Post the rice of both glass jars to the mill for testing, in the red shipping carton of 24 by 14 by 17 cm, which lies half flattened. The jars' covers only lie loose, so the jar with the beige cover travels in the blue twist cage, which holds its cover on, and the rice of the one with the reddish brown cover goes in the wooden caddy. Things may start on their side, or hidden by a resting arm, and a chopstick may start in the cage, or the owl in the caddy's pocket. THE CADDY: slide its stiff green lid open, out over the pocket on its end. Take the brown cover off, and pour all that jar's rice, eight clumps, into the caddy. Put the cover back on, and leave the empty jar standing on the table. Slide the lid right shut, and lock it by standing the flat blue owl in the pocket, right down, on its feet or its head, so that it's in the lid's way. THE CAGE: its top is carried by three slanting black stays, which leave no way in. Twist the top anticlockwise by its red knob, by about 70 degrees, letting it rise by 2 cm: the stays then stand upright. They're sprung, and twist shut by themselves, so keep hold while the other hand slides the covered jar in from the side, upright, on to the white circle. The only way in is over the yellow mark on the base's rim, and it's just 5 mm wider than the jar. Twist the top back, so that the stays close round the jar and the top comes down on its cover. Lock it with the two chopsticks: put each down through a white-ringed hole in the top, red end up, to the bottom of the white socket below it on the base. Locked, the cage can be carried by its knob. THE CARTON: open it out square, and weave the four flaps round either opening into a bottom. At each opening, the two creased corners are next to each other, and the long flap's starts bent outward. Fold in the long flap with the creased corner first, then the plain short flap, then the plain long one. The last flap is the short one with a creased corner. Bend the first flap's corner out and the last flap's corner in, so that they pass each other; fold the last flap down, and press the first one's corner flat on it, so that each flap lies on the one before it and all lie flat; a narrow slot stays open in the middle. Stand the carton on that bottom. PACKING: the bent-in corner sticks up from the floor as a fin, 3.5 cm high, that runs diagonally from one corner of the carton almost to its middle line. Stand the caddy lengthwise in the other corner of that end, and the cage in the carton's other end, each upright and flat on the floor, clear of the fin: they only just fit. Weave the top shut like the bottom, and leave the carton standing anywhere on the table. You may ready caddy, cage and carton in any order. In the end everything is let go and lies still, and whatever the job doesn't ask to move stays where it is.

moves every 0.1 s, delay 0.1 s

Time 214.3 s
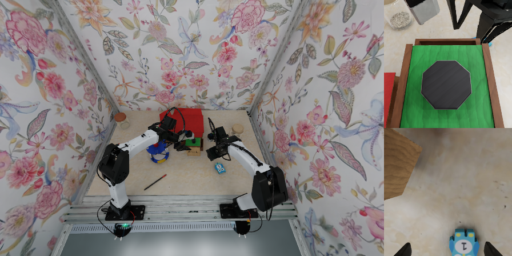C551 R534697352485597521590505542070 L499681364581559498490509401066

R523522482474500484500 L483506488493520505490
R519514485479500488500 L482510483491518506490
R513505488486500492500 L487501482493513502490
R508499490491499495500 L492490485495509498490
R504495492495499497500 L495483488497505496490
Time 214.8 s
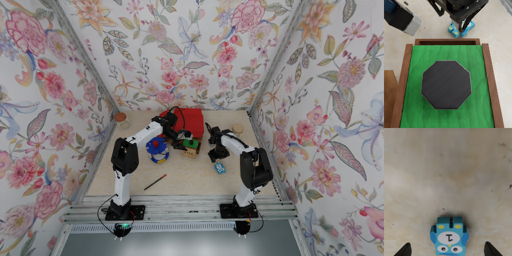C551 R541707349502600495591500541070 L494687364572566480471502404066

R503495494496499498500 L498481492498503495490
R502495495497499499500 L499481495498502495490
R502495495497499499500 L500481496498502494490
R501495495497500499500 L500481496498501494490
R501495495497500499500 L500482497498501494490
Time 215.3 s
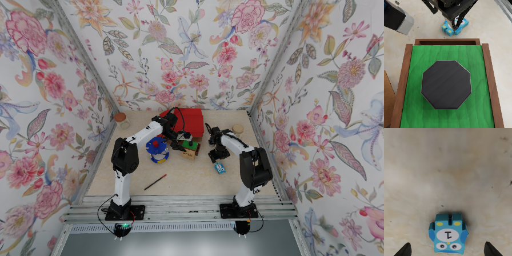C551 R541707349503600493591500541070 L494687362571567478469502405066

R501495495497500499500 L500483496497501494490
R502495495497500499500 L500483496497501495490
R502495495497500499500 L500483496497501495490
R501495495497500499500 L500483496498501494490
R501495495497500499500 L500483497498501494490
R501495495497500499500 L500484496497501494490
R502495495497500499500 L500484496497501495490
R502495495497500499500 L500484496497501495490
R501496496 L500484496497501495490
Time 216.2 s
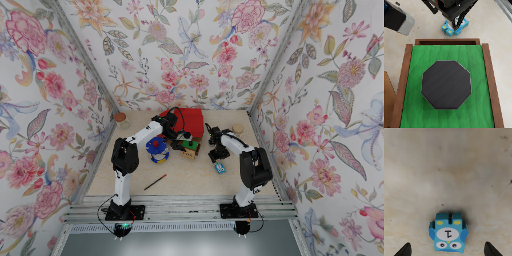C551 R541706348503600493591500541070 L494687363571567478468502405066

R501496497 L500484496497501494490
R501496497 L500484497497501494490
R501497497 L500484497497500494490
R501497497 L500484496497500495490
R501497497 L500484496497500495490
R501497497 L500484495497501495490
R501497497 L500484495497501495490
R501497497 L500484495497501495490
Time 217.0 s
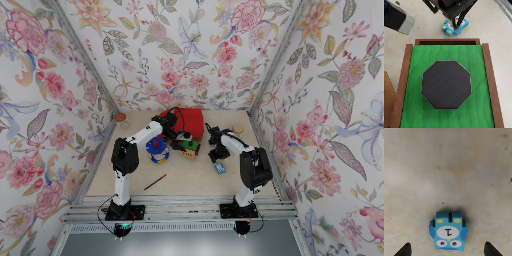C551 R542706348503600492591500541070 L494687363571567478468502405066

R501498498 L500484496497500495490
R500499498 L500484496497500495490
L500484496497501495490
L500484495497501495490
L500484496497500495490
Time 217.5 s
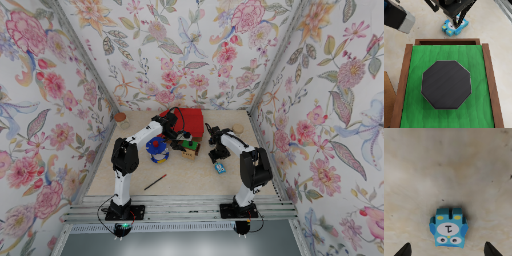C551 R542705348504600491591500541070 L494687363571567478468502405066

L500484496497500495490
R501512500 L500484496497500495490
R502523500 L500484496497501495490
R502531499 L500484495497501495490
R503534499 L500484496497500495490
R502528502501500500495 L500484496497500495490
R501523504502500501495 L500484496497500495490
R500515503503499501494 L500484495497501495490
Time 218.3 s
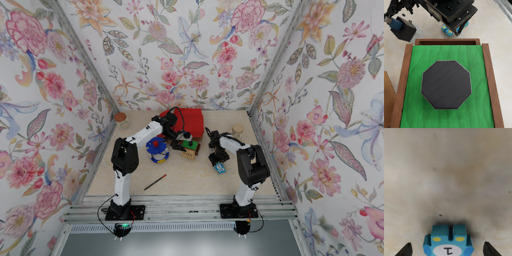C551 R542715346505599489591500541067 L494687363571567478468502405066

R501510502 L500484495497501495490
R501506501 L500484496497501495490
R501504500 L500484496497500495490
R501504499500500500495 L500484496497500495490
R502504498500500500495 L500484496497500495490
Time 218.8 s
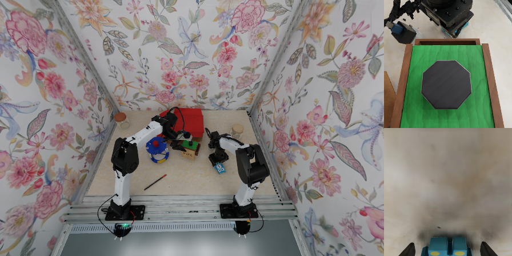C551 R542717348504600491591500542062 L494687363571567478468502405066

R502504498500500500492 L500484495497501495490
R502504498500500500492 L500484495497501495490
R502504498500500500492 L500484495497501495490
R502504498500500500492 L500484496497500495490
R501503498500500500492 L500484496497500495490
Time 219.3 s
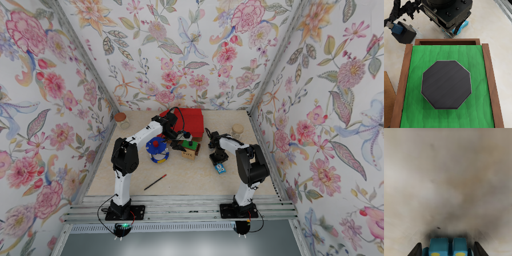C551 R542717347504600491591500542049 L494687363571567478468502405066

R501502499500500500492 L500484496497500495490
R501503499500500500495 L500484495497501495490
R501502499500500500495 L500484495497501495490
R501502499500500500506 L500484495497501495490
R501502499 L500484496497500495490
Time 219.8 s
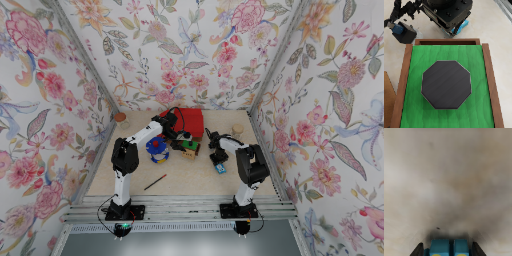C551 R542717347504600491591500542047 L494687363571567478468502405066

R500494499 L500484496497500495490
R500486499 L500484496497500495490
R498469501504501505500 L500484495497501495490
R495453502508502510500 L500484495497501495490
R487439508517502519500 L500484495497500495490
R479434511523502526500 L500484496497500495490
R472436512527499532500 L500484496497500495490
R467441511528496534500 L500484495497501495490
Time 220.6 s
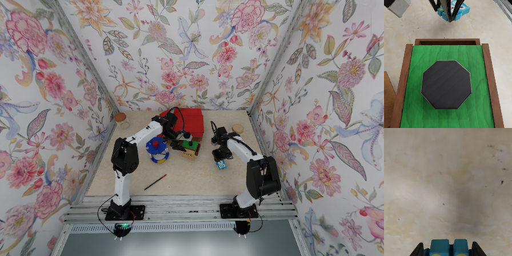C551 R541700349489599508592507539047 L494687363571567478468502405066

R462442513530491535500 L500484495497501495490
R458438518533488535500 L500484495497501495490
R456432520536484535500 L500484496497500495490
R455427519538481534500 L500484496497500495490
R455425516539477532500 L500484496497500495490
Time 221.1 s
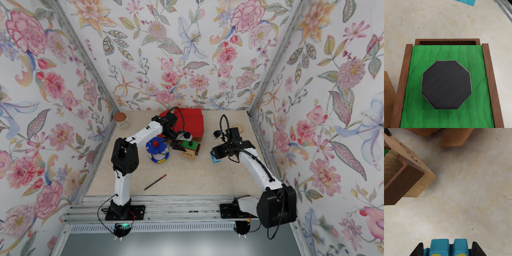C551 R531682352452579537582526551047 L494687363571567478468502405066

R456424513540475530500 L500484495497501495490
R457427508542472527500 L500484495497501495490
R459429504543470525500 L500484495497501495490
R463439501541470522500 L500484496497500495490
R467447499539471519500 L500484496497500495490
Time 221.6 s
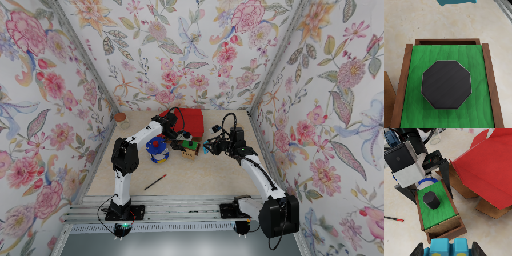C551 R518664357421542545557523579047 L494687363571567478468502405066

R474460497533476514500 L500484496497500495490
R479468496528480511500 L500484495497501495490
R486471494521485508500 L500484495497501495490
R490475494516489506500 L500484495497501495490
R493479494512493504500 L500484496497500495490
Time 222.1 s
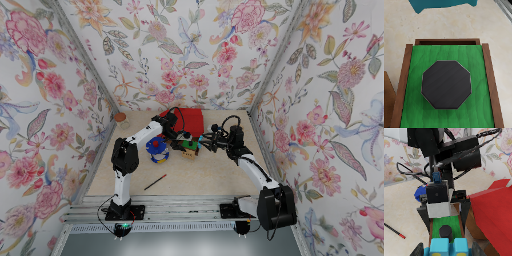C551 R511656358408519535537507593047 L494687363571567478468502405066

R494484494509494503500 L500484496497500495490
R496487495507495502500 L500484496497500495490
R496489495506496502500 L500484495497501495490
R496489495505496502500 L500484495497501495490
R496489496505496502500 L500484496497500495490
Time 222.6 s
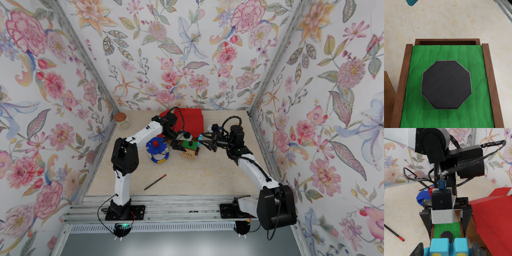C551 R511654358407516533534503594047 L494687363571567478468502405066

R496490496505496502500 L500484496497500495490
R496490496505496502500 L500484496497500495490
R496490496505497502500 L500484495497501495490
R496490496505497502500 L500484495497501495490
R496490496505497502500 L500484496497501495490
R496490496504497502500 L500484496497500495490
R496490496504497502500 L500484496497500495490
R496490496504497502500 L500484496497500495490
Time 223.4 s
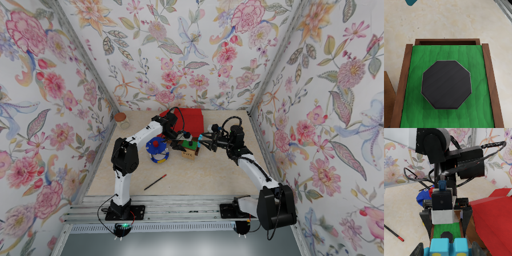C551 R511654358407515533534502594047 L494687363571567478468502405066

R496490496504497502500 L500484495497501495490
R496490496504497502500 L500484495497501495490
R497490496504497502500 L500484496497501495490
R497490496504497502500 L500484496497500495490
R497491496504497502500 L500484496497500495490
R497491496503497501500 L500484496497500495490
R497492496503497501500 L500484495497501495490
R497492496503497501500 L500484495497501495490
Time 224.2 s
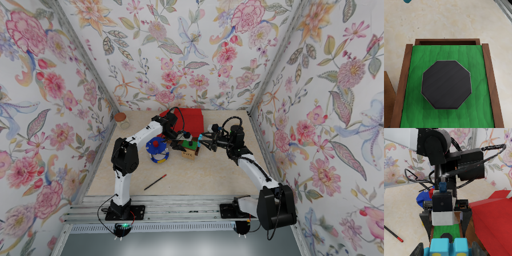C551 R510654357407514533534501594047 L494687363571567478468502405066

R497492496502497501500 L500484495497500495490
R497492496502497501500 L500484496497500495490
R497492496503497501500 L500484495497500495490
R497492496503497501500 L500484495497501495490
R497492496502497501500 L500484495497501495490
R497492496502497501500 L500484495497501495490
R497492497503497501500 L500484496497500495490
R497492497503498501500 L500484496497500495490
R497492497502498501500 L500485497498500495490
R497492497503498501500 L500485497498500495490
R497492497503498501500 L500485497498500495490
R497492497503498501500 L500485497498500496490
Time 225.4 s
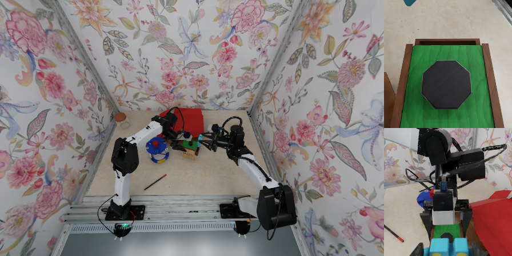C551 R510654357407514533533501594047 L494686362572566477468502405066

R497492497502498501500 L499486497498500496490
R497492497502498501500 L499486497498500496490
R498492497503498501500 L500486497498500496490
R498492497503498501500 L500486498498500496490
R498493497503498501500 L500486498498500496490
R498493497503498501500 L500485498498500496490
R498493497503498501500 L500486498499500496490
R498493497503498501500 L500486498499500496490
R498493497502498501500 L500486498499500496490
R498493497502498501500 L500486498498500496490
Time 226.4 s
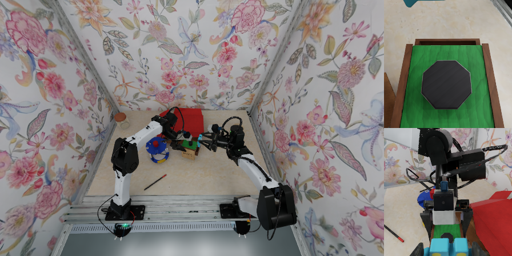C551 R510654357406514532533501594047 L494686362572566477468501405066

R498494498 L500486497498500496490
R498494498 L500486498498500496490
R499494499 L500486498499500496490
R499494499 L500486498499500496490
R499494499 L500486498499500496490
R499500500502499501500 L500486498498500496490
R500506501502499502500 L500486498498500496490
R500513501502499503500 L500487498499500496490
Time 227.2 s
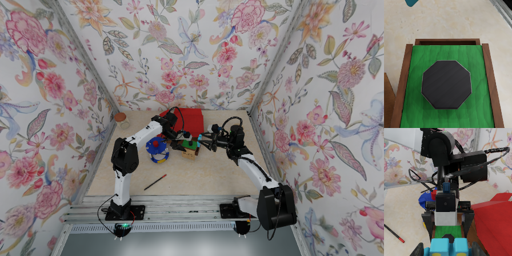C551 R510653357406513531532499595046 L494686362572565477468501405066

R501518502501500504500 L500488498499500496490
R500516503500500503500 L500489498499500497490
R499510504501500503500 L500489498499500497490
R498506504502500502500 L500490498499500497490
R498507503 L500489498499500497490
